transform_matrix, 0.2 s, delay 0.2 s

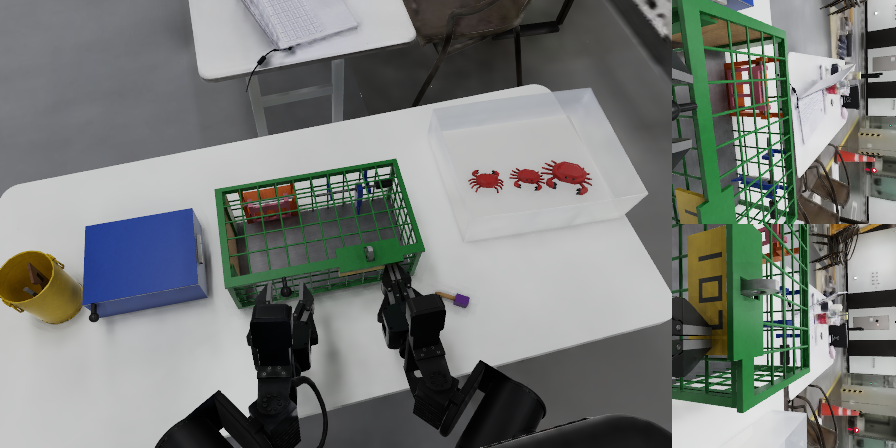R 436 -106 95, 97 -4 -26, -5 -100 0, 3. L 428 71 139, 90 -21 -37, -22 -98 0, 42. Camera 153 62 863, 46 -11 -88, -24 -97 0
right matrix: 0.256 -0.047 0.965 0.436 -0.014 -0.999 -0.045 -0.106 0.967 -0.002 -0.257 0.095; gripper: 0.003
left matrix: 0.365 -0.221 0.904 0.428 -0.081 -0.975 -0.206 0.071 0.928 0.002 -0.374 0.139; gripper: 0.042

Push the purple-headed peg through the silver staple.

right matrix: 0.372 0.168 0.913 0.391 0.112 -0.984 0.136 -0.140 0.921 0.052 -0.385 0.096; gripper: 0.036
left matrix: 0.367 -0.222 0.903 0.375 -0.084 -0.975 -0.205 0.085 0.927 0.000 -0.376 0.159
